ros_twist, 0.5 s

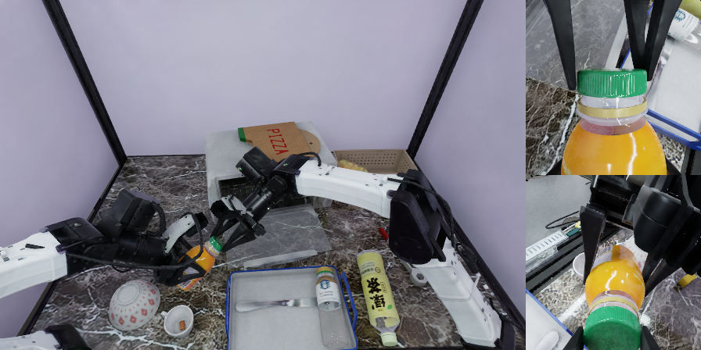R 218 118 159, -51 73 -46, 80 60 7, 39. L 181 174 129, 20 -67 -71, -87 -46 19, 61. Camera -159 22 684, 75 0 -66, -2 -100 -2

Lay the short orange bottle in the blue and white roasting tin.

right_twist: {linear: {x: -0.001, y: -0.001, z: 0.001}, angular: {x: -0.96, y: 1.36, z: -0.86}}
right_gripper: {position: 0.035}
left_twist: {linear: {x: 0.000, y: -0.001, z: -0.001}, angular: {x: 0.00, y: 0.00, z: 0.00}}
left_gripper: {position: 0.020}
